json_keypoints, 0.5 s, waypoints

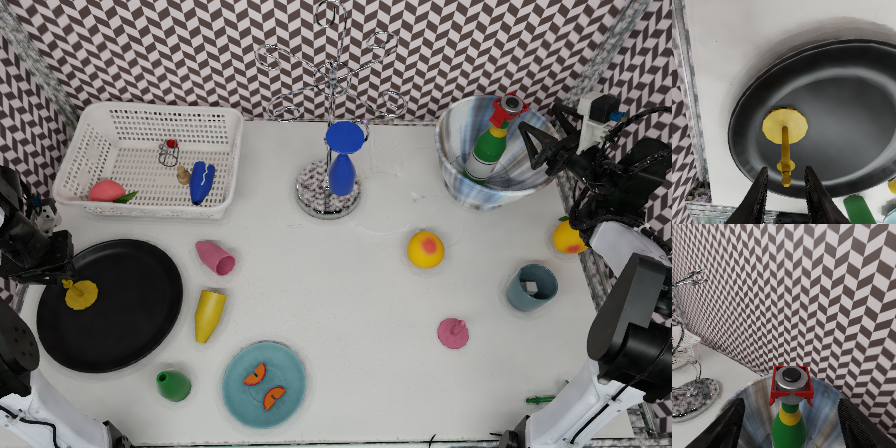R 530 -382 258, 86 51 2, 51 -86 2, 75. L 312 457 83, -5 -3 -100, 25 -97 2, 31. Camera -12 4 851, 49 -4 -87, -2 -100 3
{"right": {"points": [426.6, -443.4, 256.0, 505.2, -341.0, 257.1, 554.0, -422.7, 259.0]}, "left": {"points": [318.0, 460.9, 202.4, 318.8, 432.6, 83.0, 305.7, 482.1, 82.1]}}

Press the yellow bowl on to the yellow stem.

{"right": {"points": [426.8, -443.6, 255.9, 504.9, -340.7, 257.0, 554.3, -422.9, 258.9]}, "left": {"points": [307.6, 418.9, 241.6, 312.6, 372.7, 122.2, 296.2, 460.9, 121.1]}}
